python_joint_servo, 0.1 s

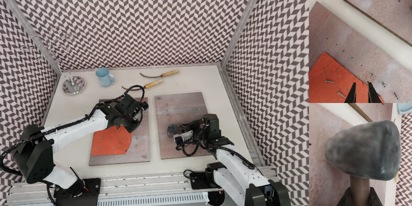R joints 7 51 14 -6 -28 -96, 239 -198 82, 58 53 -61, 63 18 75, 24. L joints -46 92 65 -37 -3 9, 271 42 110, 32 -26 -91, -79 -60 -11, 17. Camera -97 -43 847, 54 -2 -84, -5 -100 -1
right.servo_j([0.116, 0.890, 0.251, -0.107, -0.481, -1.678])
right.gripper.move(0.024)
left.servo_j([-0.803, 1.610, 1.129, -0.652, -0.059, 0.158])
left.gripper.move(0.017)

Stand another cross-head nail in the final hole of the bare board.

right.servo_j([0.126, 0.998, 0.263, -0.118, -0.480, -1.692])
right.gripper.move(0.000)
left.servo_j([-0.750, 1.559, 1.093, -0.888, -0.181, 0.561])
left.gripper.move(0.016)
